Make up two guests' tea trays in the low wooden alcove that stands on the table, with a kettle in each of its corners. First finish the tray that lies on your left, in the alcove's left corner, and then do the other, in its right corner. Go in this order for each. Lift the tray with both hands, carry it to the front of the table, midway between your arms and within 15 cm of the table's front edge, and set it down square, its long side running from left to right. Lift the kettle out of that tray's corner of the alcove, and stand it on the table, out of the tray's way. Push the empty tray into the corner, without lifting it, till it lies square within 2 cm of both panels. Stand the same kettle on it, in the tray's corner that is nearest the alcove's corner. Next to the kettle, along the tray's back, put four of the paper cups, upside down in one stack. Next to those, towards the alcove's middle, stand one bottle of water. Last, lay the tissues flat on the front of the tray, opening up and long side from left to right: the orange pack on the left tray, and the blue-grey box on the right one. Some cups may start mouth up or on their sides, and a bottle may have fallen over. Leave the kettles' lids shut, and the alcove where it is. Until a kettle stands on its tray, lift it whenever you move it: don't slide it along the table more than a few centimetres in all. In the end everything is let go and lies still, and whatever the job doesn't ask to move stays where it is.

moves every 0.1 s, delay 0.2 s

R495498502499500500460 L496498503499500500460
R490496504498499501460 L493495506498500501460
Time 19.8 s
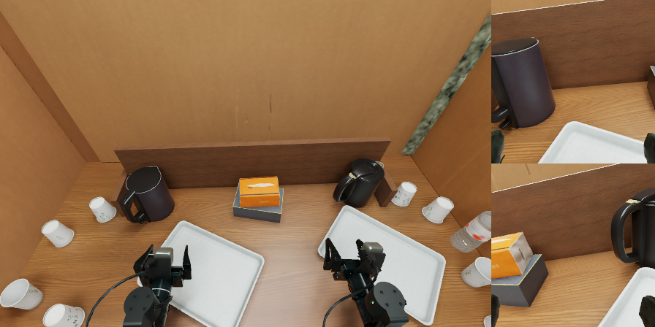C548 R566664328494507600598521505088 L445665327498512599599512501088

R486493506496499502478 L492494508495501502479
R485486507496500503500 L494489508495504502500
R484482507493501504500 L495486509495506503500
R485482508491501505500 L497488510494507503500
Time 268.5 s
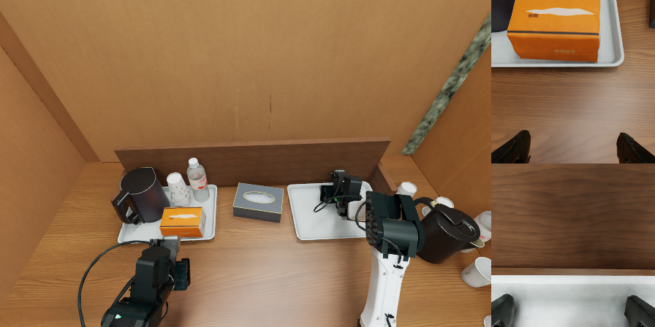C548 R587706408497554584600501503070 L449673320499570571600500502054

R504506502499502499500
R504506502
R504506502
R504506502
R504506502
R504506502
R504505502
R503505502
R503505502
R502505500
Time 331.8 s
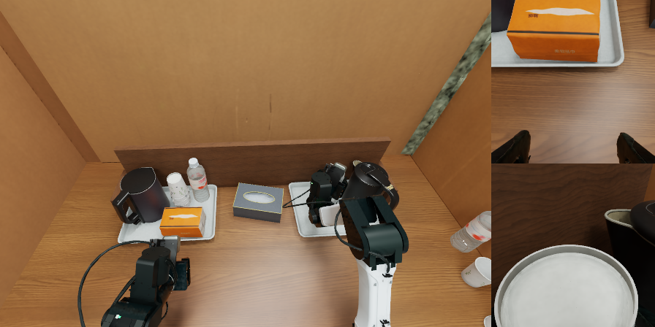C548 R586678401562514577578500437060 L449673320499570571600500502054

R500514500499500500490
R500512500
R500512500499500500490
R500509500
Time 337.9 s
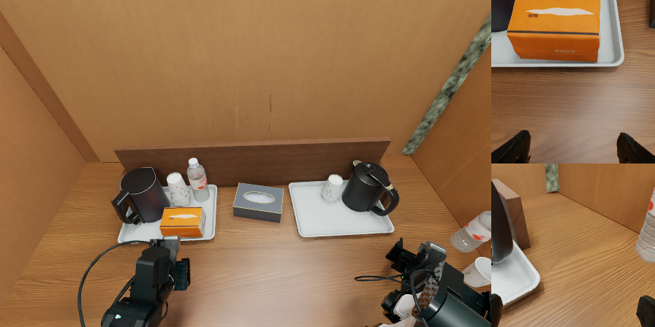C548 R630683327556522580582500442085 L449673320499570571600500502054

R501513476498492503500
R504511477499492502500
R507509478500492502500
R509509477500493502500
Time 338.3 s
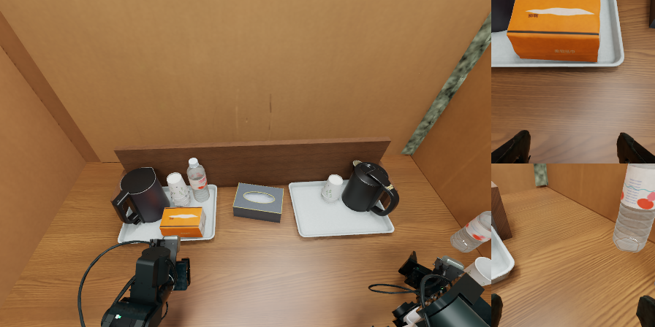C548 R635684318556524579582500442085 L449673320499570571600500502054

R511508477501493501500
R510509475501493501500
R509512473501493502500
R508509471501494501500
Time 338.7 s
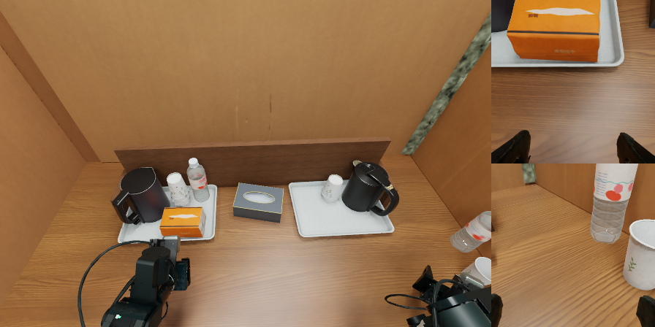C548 R641686308557524579581500441085 L449673320499570571600500502054

R508507470502494500500
R508504469503494499500
R509504468503495498500
R508504468503495497500
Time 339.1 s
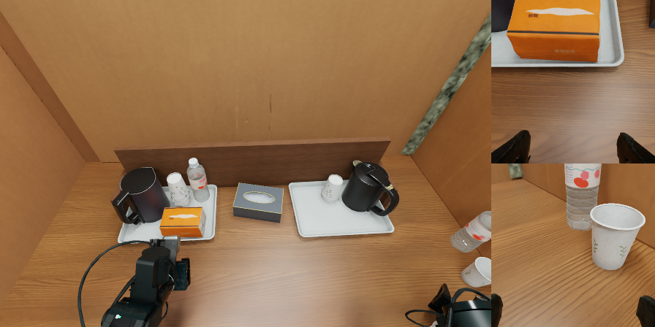C548 R648688294558525577579502439085 L449673320499570571600500502054

R508504468503496497500
R508504468503496497500
R509503468503497496500
R511503468504497495500
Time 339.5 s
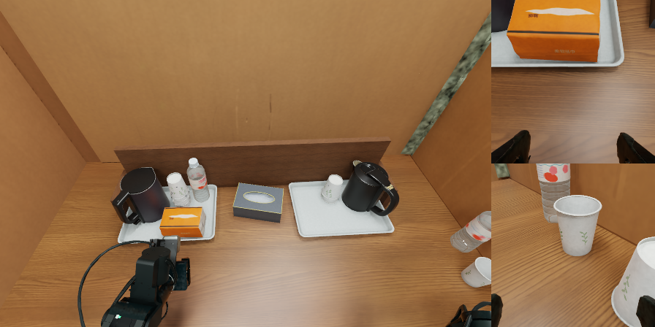C548 R652689283560525576578503438085 L449673320499570571600500502054

R511504467504498496500
R511505469504498497500
R512504470504498496500
R512505478503497495500
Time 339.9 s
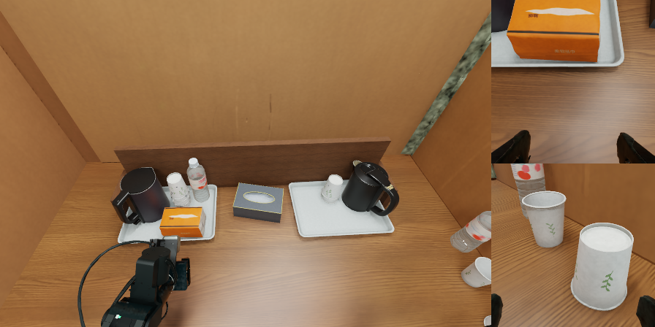C548 R657690270563523575576503435085 L449673320499570571600500502054

R510506485504497496500
R505508501504496499500
R502510512505496502500
R499509512505497502500
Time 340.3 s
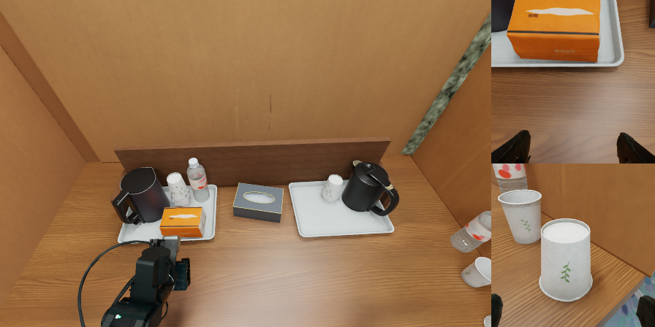C548 R663690262564521574576499435085 L449673320499570571600500502054

R498512515506497506500
R497516515507498508500
R496518515506499508500
R496518513507500509500
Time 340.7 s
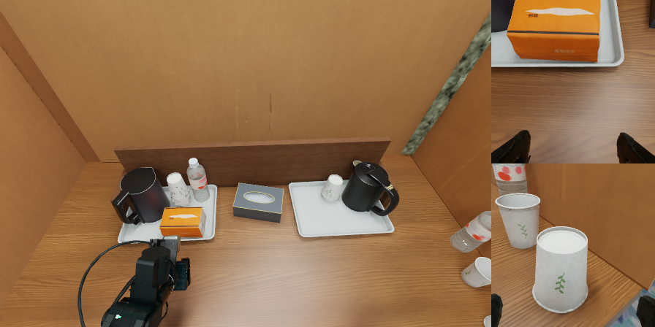C548 R666689265563518575577493437085 L449673320499570571600500502054

R496517511507500509500
R497516511506500509500
R496516511506499509500
R497515511505499508500
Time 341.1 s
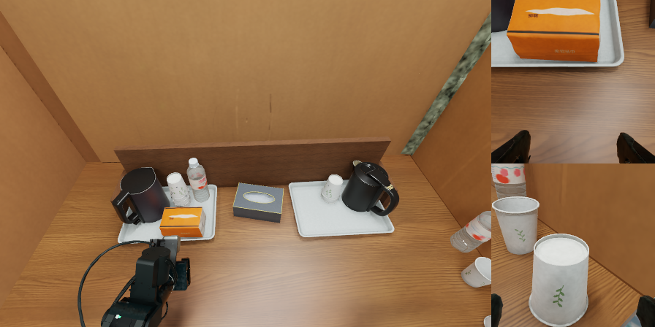C548 R668689267564517575577494436085 L449673320499570571600500502054

R496515508505500507500
R495515506504500507500
R493516504505500508500
R492517505504499507500
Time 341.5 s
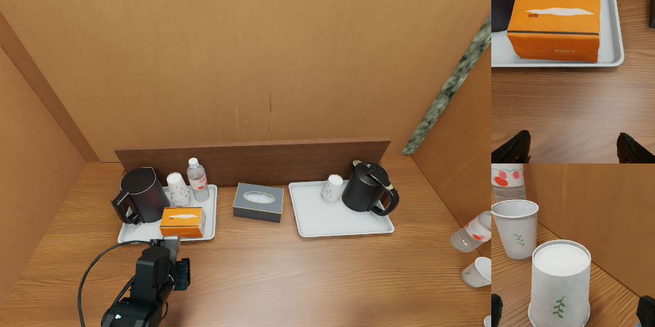C548 R669689269564517575577494436085 L449673320499570571600500502054

R491517505504499507500
R491516505504499507500
R492513504504499506500
R495506503503499503500
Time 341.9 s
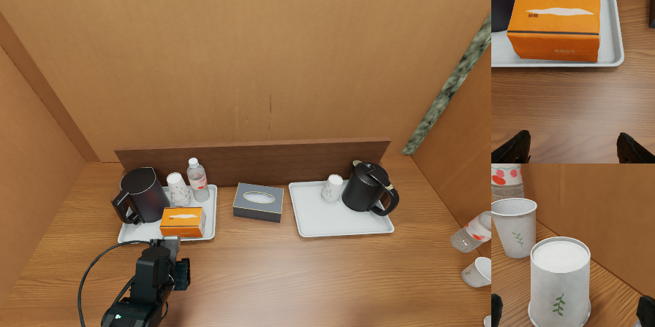C548 R669690269564518575576497436085 L449673320499570571600500502054

R497502502
R498500502
R498500502
R499500501
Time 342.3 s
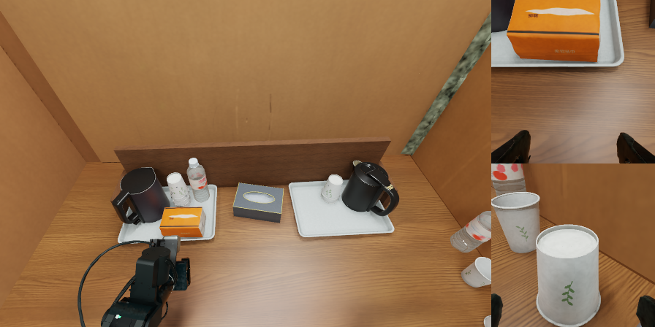C548 R667693270563519575576502435085 L449673320499570571600500502054

R499499501
hold
hold
hold
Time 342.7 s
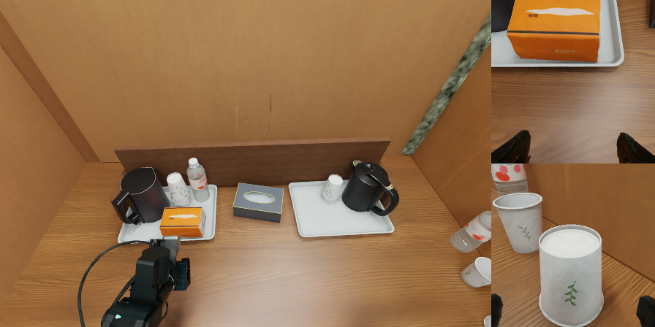C548 R667693270563518576577502436085 L449673320499570571600500502054

R510502509
R520504518499499499500
R525508524
R531506522499503501500
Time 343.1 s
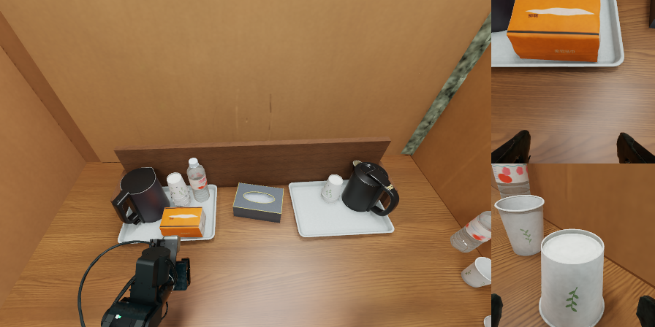C548 R668693272561517577578500438085 L449673320499570571600500502054

R530504516499505501500
R528504513499506501500
R520502503499506501500
R513500496499506501500
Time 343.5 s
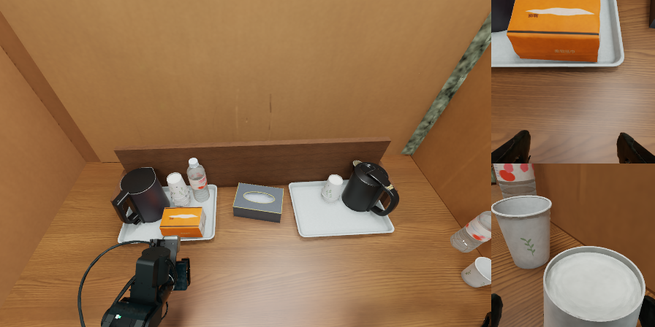C548 R673696282558517580581501441085 L449673320499570571600500502054

R510498492499506500500
R510497493499505499500
R509497493499504499500
R508498494499504499500
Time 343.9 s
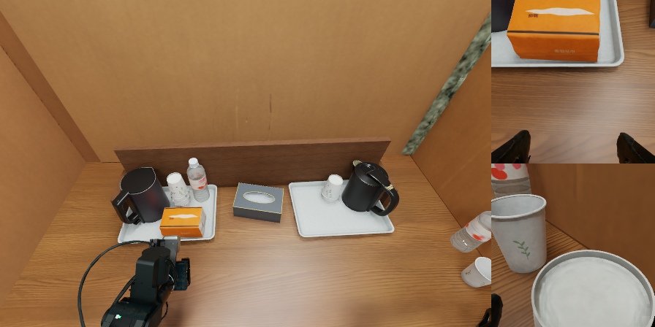C548 R675696284559518579579503439085 L449673320499570571600500502054

R508498494498504499466
R508498494498504499466
R507497494499503499484
R507497495499503499493
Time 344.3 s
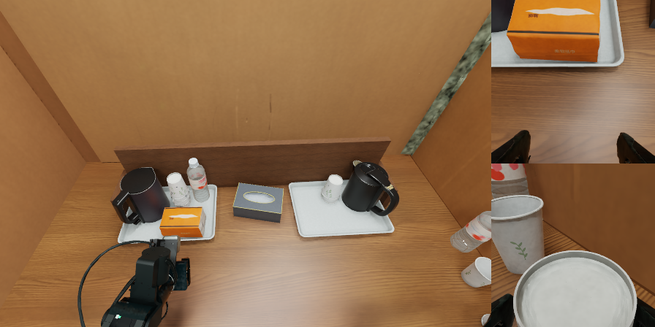C548 R675696284560518578579503439063 L449673320499570571600500502054

R506497496499502499493
R504497498499501499493
R502485499
R500472500499500497490
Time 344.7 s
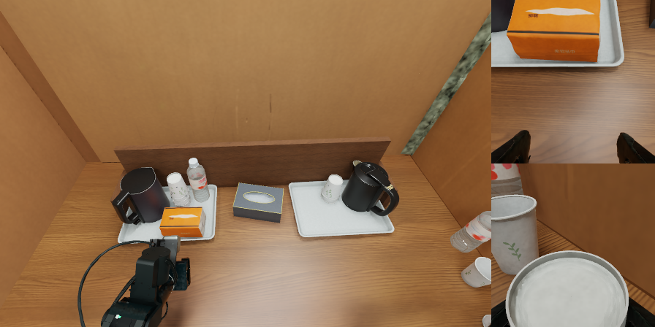C548 R676696283561519577578503437059 L449673320499570571600500502054

R496463504499500496490
R491461508500499497490
R480470517
R472477526
